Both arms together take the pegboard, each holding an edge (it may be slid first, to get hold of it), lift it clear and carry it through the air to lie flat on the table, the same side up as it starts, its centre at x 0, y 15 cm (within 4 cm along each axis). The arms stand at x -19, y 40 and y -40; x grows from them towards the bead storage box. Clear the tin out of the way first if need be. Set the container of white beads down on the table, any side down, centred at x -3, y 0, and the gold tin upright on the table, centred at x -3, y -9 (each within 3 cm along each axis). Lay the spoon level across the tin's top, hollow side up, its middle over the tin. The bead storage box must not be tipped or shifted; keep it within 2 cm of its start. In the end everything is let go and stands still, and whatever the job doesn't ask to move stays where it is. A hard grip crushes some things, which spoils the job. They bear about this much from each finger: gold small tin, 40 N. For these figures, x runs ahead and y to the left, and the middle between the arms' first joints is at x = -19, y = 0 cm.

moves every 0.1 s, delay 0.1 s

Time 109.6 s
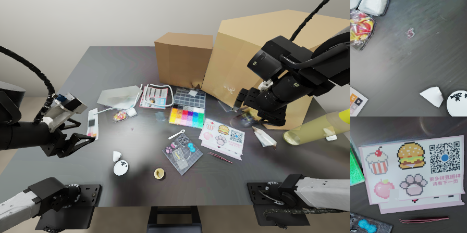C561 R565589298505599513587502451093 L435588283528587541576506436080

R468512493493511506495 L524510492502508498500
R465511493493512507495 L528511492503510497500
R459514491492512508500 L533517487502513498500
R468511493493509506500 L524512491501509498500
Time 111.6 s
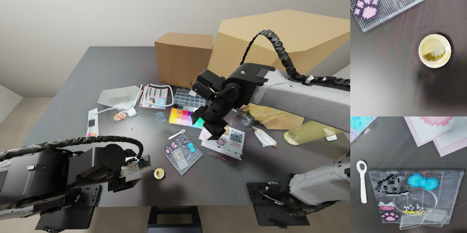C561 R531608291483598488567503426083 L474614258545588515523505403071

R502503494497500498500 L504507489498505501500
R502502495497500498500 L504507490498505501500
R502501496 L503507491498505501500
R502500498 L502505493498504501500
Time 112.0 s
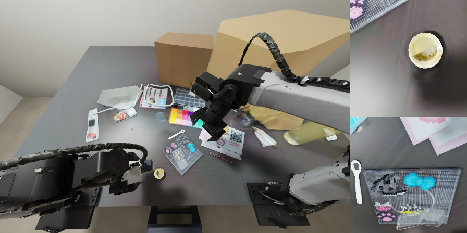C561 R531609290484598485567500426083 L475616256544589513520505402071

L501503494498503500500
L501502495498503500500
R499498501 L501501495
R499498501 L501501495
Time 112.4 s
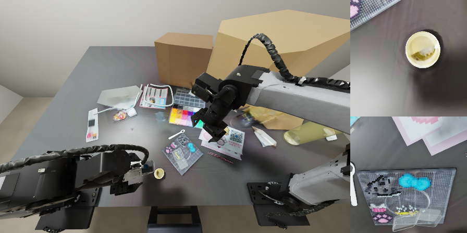C561 R532609289485598484567498426083 L475616256544589513519505402071

R498498502 L501501496
R498498502 L501501496
R499499501 L501501497
hold
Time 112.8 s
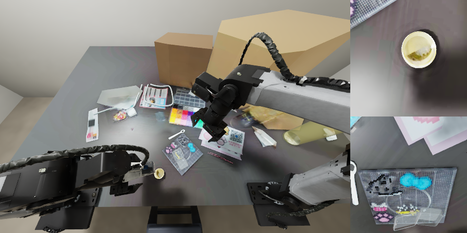C561 R531609290485598485567499426083 L476616255544589511517504402071

hold
hold
hold
R500507507506501497500 L510504503501499499500
R500514514511503494500 L521509505
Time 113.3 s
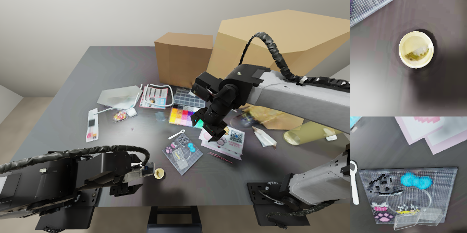C561 R531609290485598485567499426083 L476617255544589510516503401071

R501526514515503489500 L530517505501499500500
R504537512517502484500 L537520504501500501500
R505532510513502486500 L532508505
R505532510514502485500 L533505507503498497500
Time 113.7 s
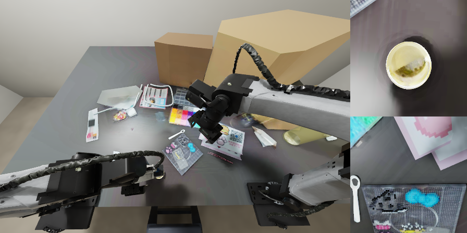C561 R530617290496600496567500426083 L483627253538592507513502401071

R506532512517503485500 L531506508503498496500
R505536508516501484500 L528511507502498497500
R504535504514500486500 L521512507502497498500
R503526507511501490500 L515506507502497497500
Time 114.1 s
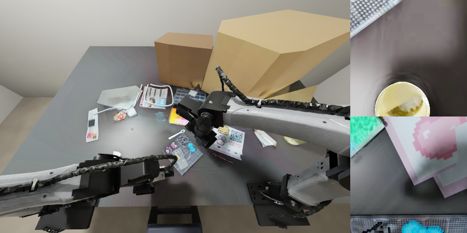C561 R530627290509599506568498427083 L489632253538592506512502401071

R504520507509501493500 L511502506502497497500
R503516507507501495500 L507501505502497499500
R504516504506500495500 L502503504501497500500
R505513502504500496500 L501503504501497501500
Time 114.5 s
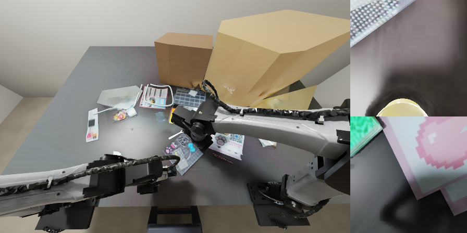C561 R530632290513598511568499426083 L491633254539592506512502401071

R505512502504500496500 L501501504501497501500
R505511503503500497500 L500501504502497501500
R504513503503500497500 L500500505502497500500
R505511503503500497500 L501500505502497500500
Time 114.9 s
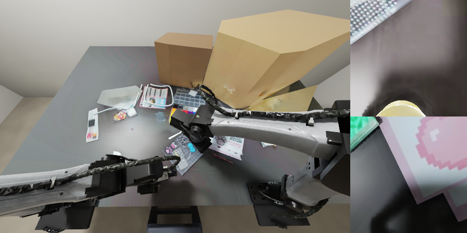C561 R530634290514598512568500427083 L491634253539592506511502401071

R506510502502500496500 L500500505501497500495
R508509501502500495500 L500500504501497501495
R508508501502500495500 L500500503501498501494
R508507501502500496500 L500500502501499500494
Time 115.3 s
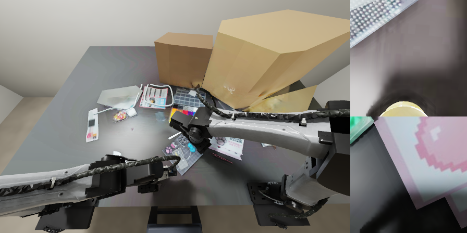C561 R530636289515598512568499426083 L491634254539592508514503401065

R507505502502500496500 L500499501500499500494
R507504503503500496500 L501499501500500500494
R507504503503500497500 L501499500500500500494
R507504503503500497500 L501499500500500500494
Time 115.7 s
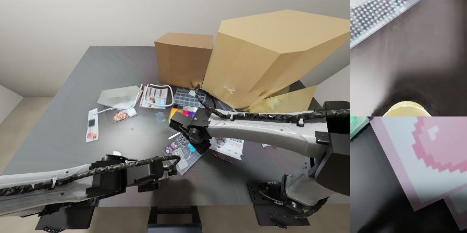C561 R530636289515598512568499427083 L491634255538592509514503401055

R506504502502500497500 L501499500500500500494
R503501502 L501498500500500500494
R502501501 L501499500500500500494
R502501501 L500499500500500500494
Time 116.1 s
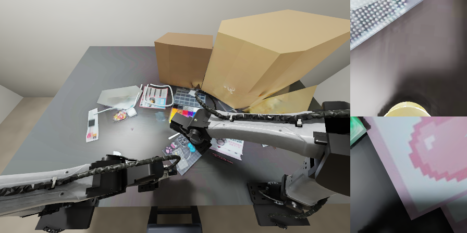C561 R531637290517597514568499427083 L491634255539592509514504401047

L499500500500500500494
L499500500500500500494
L499500500500500500494
L499500500500500500494
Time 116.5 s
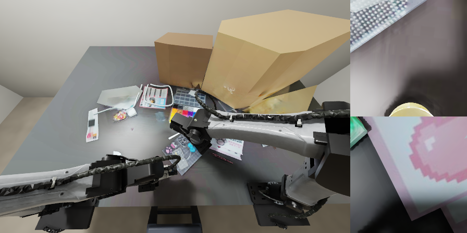C561 R531637290517597514568499427083 L491634255539592509514504401039

L499500500500500500494
L499500500500500500495
R500502501 L499500500500500500495
R500503501 L499500500500500500507
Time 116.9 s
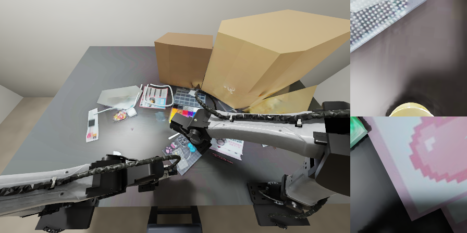C561 R531637290517597514568499427083 L491634255539592509514504401039

R500504500
R501504500
R501504500
R501504500
R501504500
R501504500
R501504500
R501504500
R501504500
R501504500
R501504500
R501504500
R501504500
R501504499
R501504499
R501502498 L491495499499500503500
R502501497499500498500 L482491498498500506500
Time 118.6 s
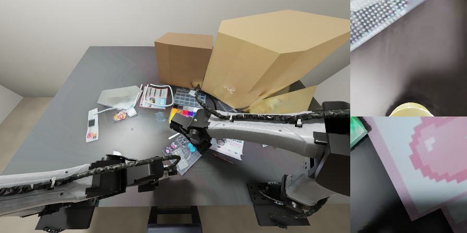C561 R531637290517597514568499427083 L491634255538592509514503401039

R498500494499501499500 L478480504499497504500
R494500492 L478471511500494500500
R488500486 L474473520501490498500
R483500481498502500500 L468480524501487498500
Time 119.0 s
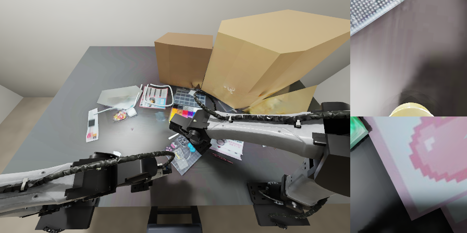C561 R531637290520597516568498427083 L485625257538592511519504402039

R478500477497502501500 L460494523500485501500
R475500474496502503500 L457501522499484502500
R476500476495502504500 L467503516499487502500
R475500476494501505500 L468502517499487502500
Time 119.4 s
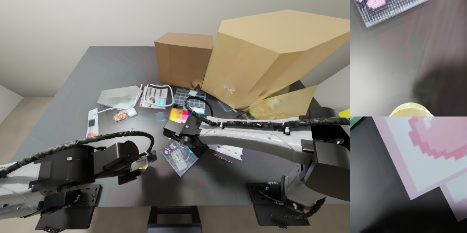C561 R528637286524595520568498427083 L471624265536592517534504406039

R473500475493500506500 L467501518499487501500
R474500477493499506500 L471501516499489501500
R471500475493496506500 L475501515499489500500
R468500474493493506500 L480501515500490500500
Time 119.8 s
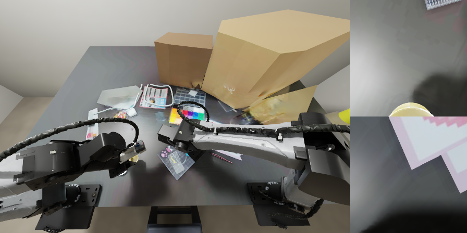C561 R524637284524595521569498428083 L462624270533592521547504412039

R464500473493489506500 L485502512500493500500
R462500472492485506500 L493501507500496500500
R462500473492483506500 L499500503
R463500473492481506500
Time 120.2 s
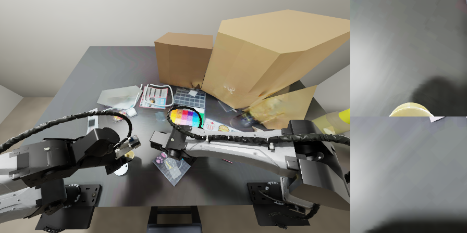C561 R517637280522595523576498436083 L458624273532592523552504415039

R465499472492480505500 L501499502
R465499471492479505500
R466499469492479504500 L500500502
R468499468492479504500
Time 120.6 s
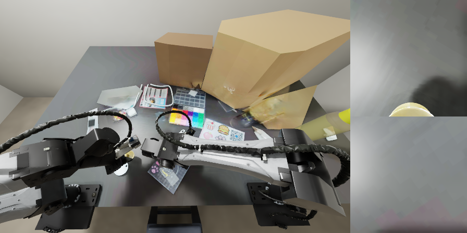C561 R509637275517595526586498450083 L458624273532592524553504415039

R470499467492479504500
R472499466492478503500
R472499465492478503500
R473499464492478503500
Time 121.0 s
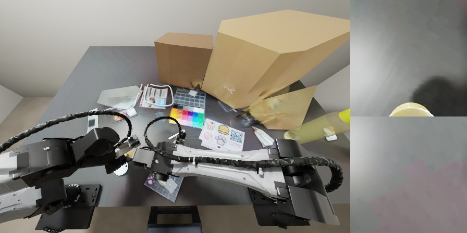C561 R503637270512595528594498466083 L457624273531592524553504415039

R475499463492478502500
R477498463492479502500
R482499469492483502500 L502499501
R486499470492486502500 L502499500
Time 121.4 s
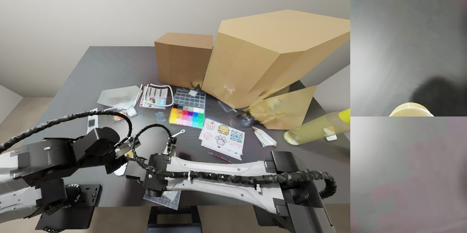C561 R497637263507595530599498483083 L457625273531592523553504415039

R489499472492489501500 L502498500
R490499472492490501500 L502498501
R490499471492491501500 L502498501
R492498475492493501500 L502498501
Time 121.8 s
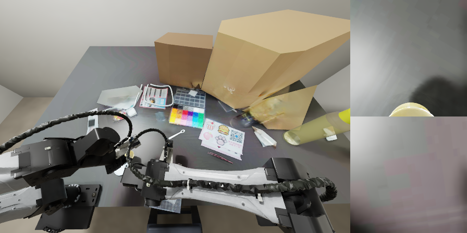C561 R496637260505595530599498490083 L457625273531592523553504415039

R493498476492494501500 L502498501
R493498476492494501500 L502498501
R493498474492494501500 L501498500
R493498474493494501500
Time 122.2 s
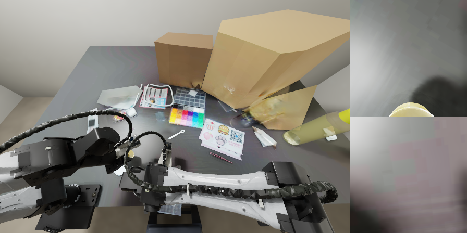C561 R495637258504595529600498492083 L458624273531592523553504415039

R493498476493495501500
R494498480493496501500
R495498482492496501500
R495498483493497501500
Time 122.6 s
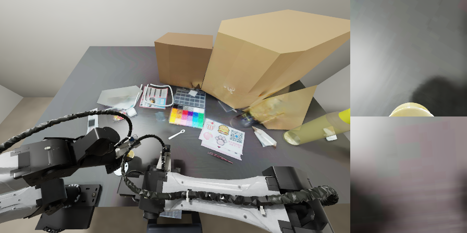C561 R495637256504595530600498494083 L458624273531592523553504415039

R495498483493497501500
R496498485493497501500
R497498488494498501500
R498498493496499501500
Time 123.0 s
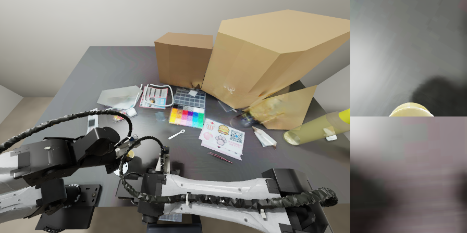C561 R494637253503597525600498496083 L458624273531592523553504415039

R499498497
hold
hold
hold
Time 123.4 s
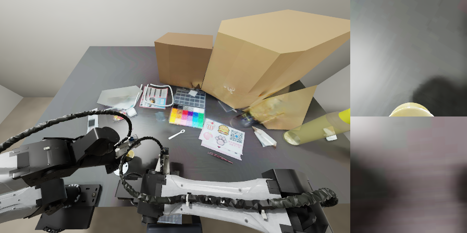C561 R493637252503597523600498497083 L458624273532592524553504415039

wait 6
R500497503500499500500
R501496505
R508484509500499498500 L512501505500499499500
R514472513 L524501511501497499500
R508466512500500503500 L538501511500498499500
R499460511501501510500 L546501509501500500500
R491460511502502516500 L547501506501501500500
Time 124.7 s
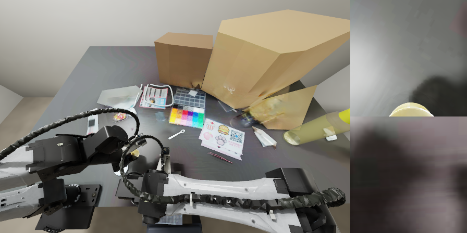C561 R495633251502598518600498499083 L467625275532592521551502414039

R491464506502502519500 L546502506
R493467501502502521500 L544504507501500501500
R494469497502502522500 L542504507
R495470493502502524495 L542505507501500502500
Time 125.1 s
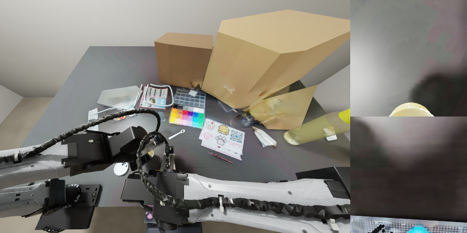C561 R497627249489598516599512499083 L483624275533592519548501412039

R494472487501502526495 L542505506501500503500
R495474484501503526500 L541506506501501503500
R490476492501504521494 L524508504501500504500
R485479501502504516495 L507509502501499504500
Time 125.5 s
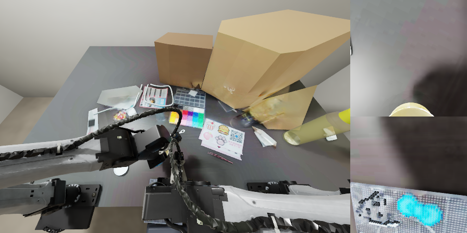C561 R501623242472595514596528500076 L498624276535592519545501411039

R483482508503505512494 L495510501501498505500
R488486510503504508500 L494509501501498505500
R492487511503504506500 L494509501501498504500
R493488511503504506500 L495508501501498504500
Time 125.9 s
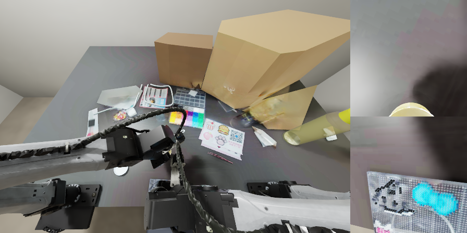C561 R498622241467593514594534499071 L498624276534592519546502411039

R494488510503504505500 L496508501500498504500
R496490509503503504500 L497507500500499503500
R498493508503502502500 L498504500
R499497506
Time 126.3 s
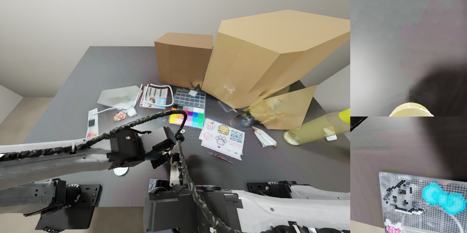C561 R496619242463592516593538498071 L497626277530593520547504412039

R500500504
R500500502
hold
hold
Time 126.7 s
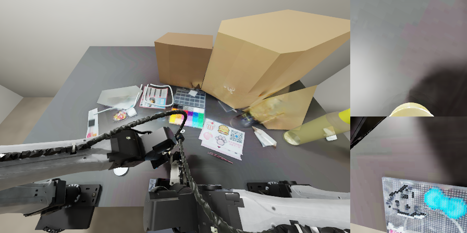C561 R496619243463591517593538498071 L497626277530593520547504412039

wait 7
R493494495499501508495
R487487491498501517495
R496490479496501522494
R507493468496500524494
